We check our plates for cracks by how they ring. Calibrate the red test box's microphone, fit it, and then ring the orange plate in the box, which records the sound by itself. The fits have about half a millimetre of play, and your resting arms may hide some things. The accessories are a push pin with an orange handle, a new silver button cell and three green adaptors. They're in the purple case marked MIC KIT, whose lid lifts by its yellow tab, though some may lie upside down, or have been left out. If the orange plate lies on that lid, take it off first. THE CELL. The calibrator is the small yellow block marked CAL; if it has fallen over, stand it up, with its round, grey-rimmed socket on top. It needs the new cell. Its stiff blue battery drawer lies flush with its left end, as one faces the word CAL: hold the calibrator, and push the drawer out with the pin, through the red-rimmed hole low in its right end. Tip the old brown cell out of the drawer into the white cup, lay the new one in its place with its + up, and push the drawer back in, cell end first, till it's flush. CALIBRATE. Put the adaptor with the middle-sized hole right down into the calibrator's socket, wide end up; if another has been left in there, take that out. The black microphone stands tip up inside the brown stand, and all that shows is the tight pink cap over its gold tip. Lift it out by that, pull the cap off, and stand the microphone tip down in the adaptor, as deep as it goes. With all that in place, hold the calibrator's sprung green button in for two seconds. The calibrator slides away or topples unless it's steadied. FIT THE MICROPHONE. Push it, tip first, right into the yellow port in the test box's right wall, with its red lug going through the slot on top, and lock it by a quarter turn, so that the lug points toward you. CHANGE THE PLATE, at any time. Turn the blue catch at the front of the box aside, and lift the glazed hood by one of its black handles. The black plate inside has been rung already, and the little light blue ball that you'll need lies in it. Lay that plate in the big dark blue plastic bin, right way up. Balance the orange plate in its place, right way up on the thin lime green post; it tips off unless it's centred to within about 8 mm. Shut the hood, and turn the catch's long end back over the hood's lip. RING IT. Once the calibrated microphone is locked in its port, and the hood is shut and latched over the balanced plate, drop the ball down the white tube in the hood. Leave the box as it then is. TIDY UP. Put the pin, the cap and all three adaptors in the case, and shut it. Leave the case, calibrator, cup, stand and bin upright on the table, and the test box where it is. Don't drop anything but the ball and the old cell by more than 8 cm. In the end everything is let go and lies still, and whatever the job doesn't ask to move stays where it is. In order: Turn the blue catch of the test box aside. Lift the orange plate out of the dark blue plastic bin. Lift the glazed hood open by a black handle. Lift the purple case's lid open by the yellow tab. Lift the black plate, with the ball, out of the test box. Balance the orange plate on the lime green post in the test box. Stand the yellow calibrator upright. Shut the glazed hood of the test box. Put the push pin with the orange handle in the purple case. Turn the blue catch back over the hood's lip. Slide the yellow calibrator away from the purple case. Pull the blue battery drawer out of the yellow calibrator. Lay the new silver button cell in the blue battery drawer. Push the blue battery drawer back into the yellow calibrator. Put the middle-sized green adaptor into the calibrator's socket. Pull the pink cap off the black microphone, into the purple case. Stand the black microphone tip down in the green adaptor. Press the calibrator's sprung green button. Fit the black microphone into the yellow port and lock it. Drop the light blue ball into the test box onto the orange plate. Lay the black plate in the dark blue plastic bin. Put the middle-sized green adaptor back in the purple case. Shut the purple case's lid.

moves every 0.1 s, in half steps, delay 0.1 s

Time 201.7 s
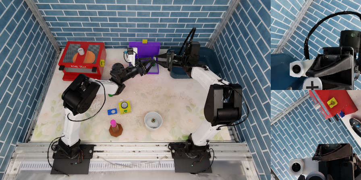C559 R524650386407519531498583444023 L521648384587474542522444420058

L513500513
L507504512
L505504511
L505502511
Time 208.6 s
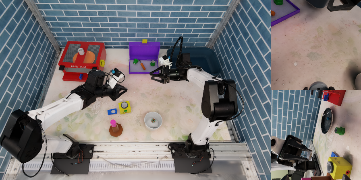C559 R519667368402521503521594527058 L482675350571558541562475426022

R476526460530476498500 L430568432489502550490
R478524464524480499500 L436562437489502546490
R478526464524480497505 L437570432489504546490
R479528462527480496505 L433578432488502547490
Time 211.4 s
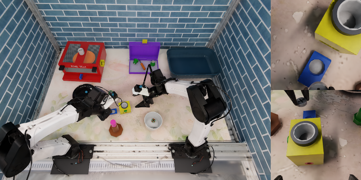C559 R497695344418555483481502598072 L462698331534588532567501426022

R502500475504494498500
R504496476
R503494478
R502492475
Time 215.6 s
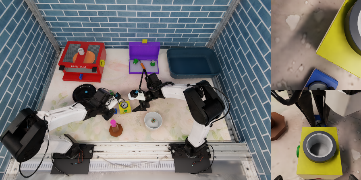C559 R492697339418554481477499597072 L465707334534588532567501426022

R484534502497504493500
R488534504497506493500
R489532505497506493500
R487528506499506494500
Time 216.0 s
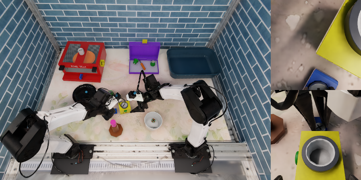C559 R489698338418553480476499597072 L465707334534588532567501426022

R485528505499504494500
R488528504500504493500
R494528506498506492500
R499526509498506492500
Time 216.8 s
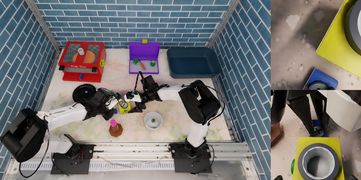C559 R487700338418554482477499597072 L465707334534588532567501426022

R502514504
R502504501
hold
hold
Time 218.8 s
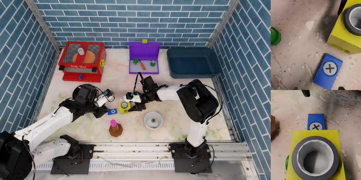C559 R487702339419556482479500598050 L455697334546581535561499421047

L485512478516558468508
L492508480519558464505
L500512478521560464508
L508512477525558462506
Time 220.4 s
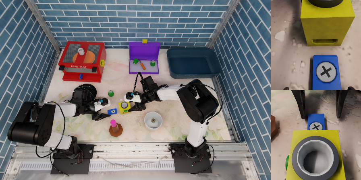C559 R487702339419556482479500598050 L459709335576562520522503403064

L509506487496502492500
L506502487496502492500
L504502486494502494500
L504502483494502494500
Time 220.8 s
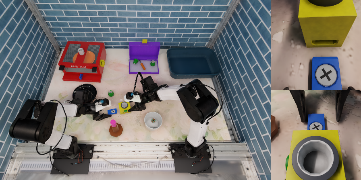C559 R487702339419556482479500598050 L460710335577561520522504403064

L504502483494502494500
L504502483493502496500
L502502487495500497500
L501500491
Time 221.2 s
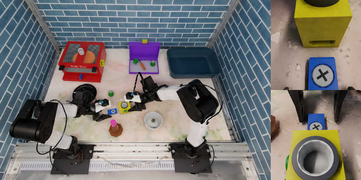C559 R487702339419556482479500598050 L460710334578560519522502402064

L500500493
hold
hold
hold
L500500500500500500460
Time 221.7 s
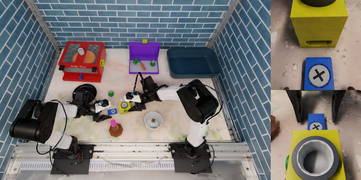C559 R487702339419556482479500598050 L461710333578559518522501402064

L500500500500500500460
L498500499500500500460
L499500502500500500469
L499500502500500500469
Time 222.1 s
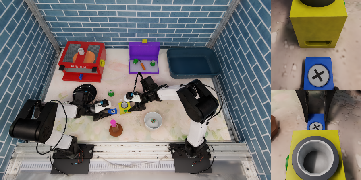C559 R487702339419556482479500598050 L461710333579559518522501402031

L500500500500500500469
L503488499
L507476500502498501490
L512478503
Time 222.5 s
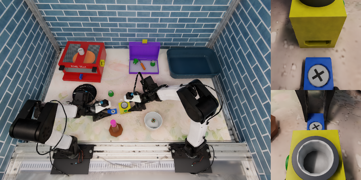C559 R487702339419556482479500598050 L461709333579559518522500402031

L516486505
L516502508
L516504513
L511504517
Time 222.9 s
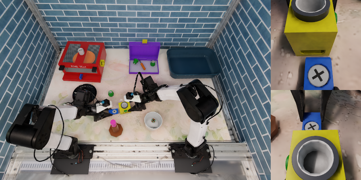C559 R487702339419556482479500598050 L464707332579559517521500402031

L503502517
L502500516
L502500516
L502500516
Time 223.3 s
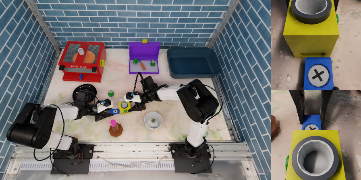C559 R487702339419556482479500598050 L464707332579559517522499402031

L501500513
L502500511
L502498508
L501500506
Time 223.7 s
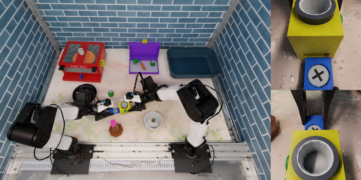C559 R487702339419556482479500598050 L464708333578559519523501403031

hold
hold
hold
hold
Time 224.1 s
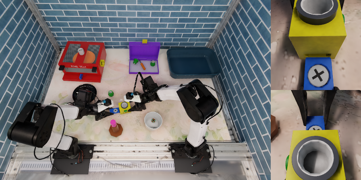C559 R487702339419556482479500598050 L464708334578560519523501403031

L503498502
L507496504498498499490
L511496505
L514496507
L512496508
L507496507
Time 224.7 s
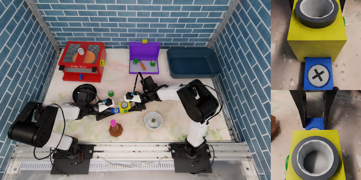C559 R487702339419556482479500598050 L466708334578560519524501403031

L505496503
L502498504
L502498504
L502498504
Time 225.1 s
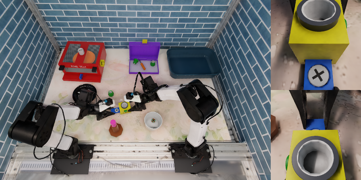C559 R487702339419556482479500598050 L466708334578560519524501403031

L502496501
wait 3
L509498504
L518500505
L525500509
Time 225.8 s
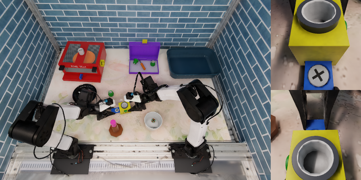C559 R487702339419556482479500598050 L467707334578560519523501403031

L528500512
L528500509
L524500507
L516500505
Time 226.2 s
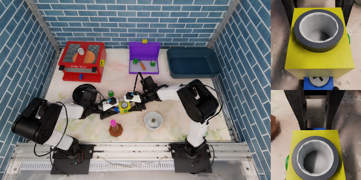C559 R487702339419556482479500598050 L472708335578560519523501403031

L508500503
L503500502501500498514
L502500501501500498511
L502500501501500498510
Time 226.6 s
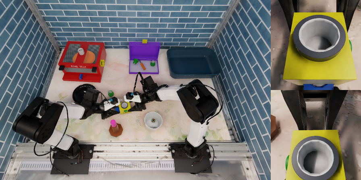C559 R487702339419556482479500598050 L473707336578560519523501403042

hold
hold
hold
L486502496
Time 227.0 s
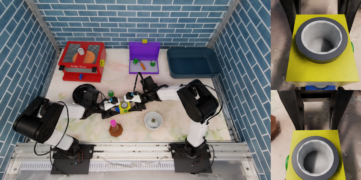C559 R487702339419556482479500598050 L473707336578559520524501403042

L475504491
L469504489
L466504482
L470502480
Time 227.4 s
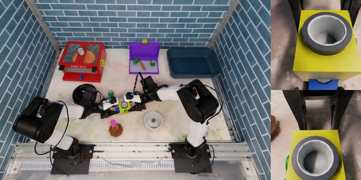C559 R487702339419556482479500598050 L470708337578559521525501403042

L473502480
L475504479
L475504479
L477504480
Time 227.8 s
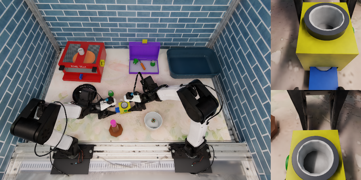C559 R487702339419556483479500598050 L467707336578559521525501403042

L483502482
L489502481
L492502480
L492502483
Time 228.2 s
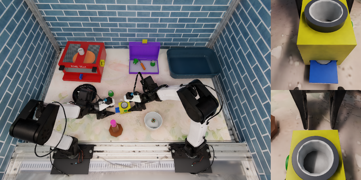C559 R487702339419556483479500598050 L466707336578559520524501403042

L494502484
L493502486
L494502487
L496502492
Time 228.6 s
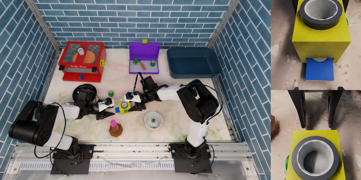C559 R487702339419556483479500598050 L465707334578559520524501403042

L499502494
hold
hold
hold
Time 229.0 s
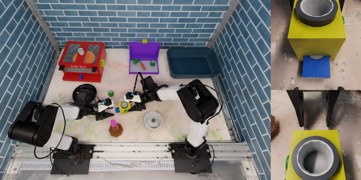C559 R487702339419556483479500598050 L465708334579559519523500403042

hold
L500500500499500502469
L500500500500500500469
L499498502502500501484
L501498503
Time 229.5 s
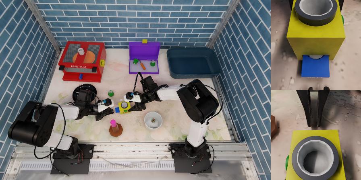C559 R487702339419556483479500598050 L465708333578559519523500403012

hold
hold
L509506504
L518510505499502502500
L524512511
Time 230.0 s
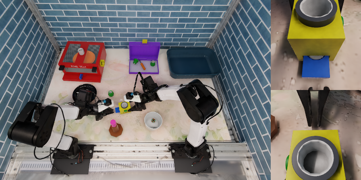C559 R487702339419556483479500598050 L466708333579559518522501402012

L526512515
L530504524503494499500
L528496530506494499500
L523494530506494499500
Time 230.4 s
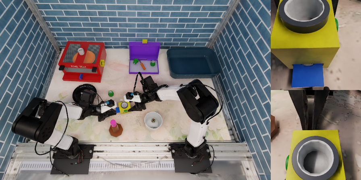C559 R487702339419556483479500598050 L469710332579559515520499402012

L521494530504492501500
L520494528504494501500
L521496526503494499500
L517496525503494499500
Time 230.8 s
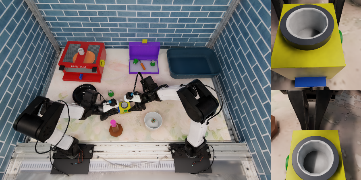C559 R487702339419556483479500598050 L472709334579559516520500402012

L516496523502494501500
L517492521503494499500
L516492520506496499500
L514492519504496498500
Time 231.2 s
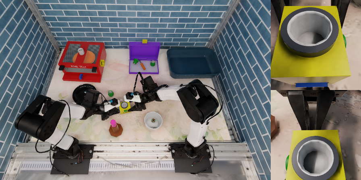C559 R487702339419556483479500598050 L473709334578560517521499402012

L511492519506496499500
L511492519506496499500
L511492519506496499500
L511492519506498499500
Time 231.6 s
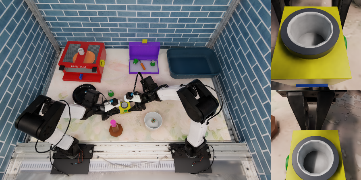C559 R487702339419556483479500598050 L473709334578560517522499402012

L508492517
L505496515
L504494512
L503494509
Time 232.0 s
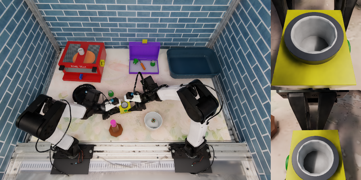C559 R487702339419556483479500598050 L474709336578560518523499403012

L504494508
L503494507
L504494505
L504494505
L504494505
L504494505
L504494505
L504494505
L504494505
L504494505
L502494504
L480476501504500498500
L456456497505500496500
R499500497500498500527 L440440504503500502510
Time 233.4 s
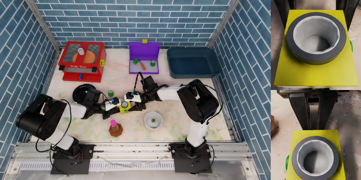C559 R487702339419556483479500598050 L473706338578558521524503403012

R500502500500500500527 L429442499493502510510
R504502508500502500524 L445488471478506515506
R507506514502506497500 L447522465462506525519
R508508513502506497500 L449538471452506533519
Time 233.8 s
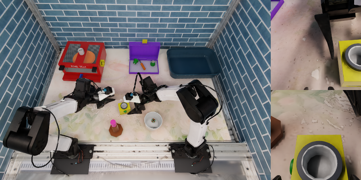C559 R486701337418554479476500597075 L466691348577556530525516405030

R507508512502504497500 L452534478456504531510
R519496515502504497500 L446538491457500536513
R532484516502504497500 L441550485456500538513
R538474515 L439550491455498540507
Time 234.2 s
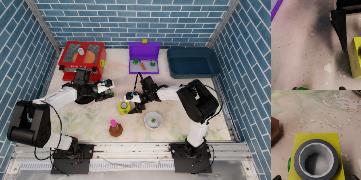C559 R488702338418554481478501598075 L463688357571566527523515404052

R525470509 L447548475459498533500
R518472502506498502500 L451552465460500528500
R514480497 L454556460461500527500
R517484497503496499500 L455556466462500525500
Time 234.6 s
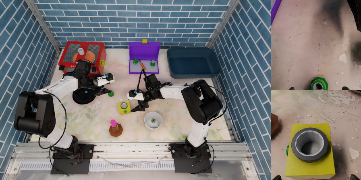C559 R491699340418555483479500598075 L460688363563573525522514403052

R515488495 L458552462464498522500
R513488494 L460548459465498520500
R509484497 L462546456466498518500
R508482498 L464544457466500516500
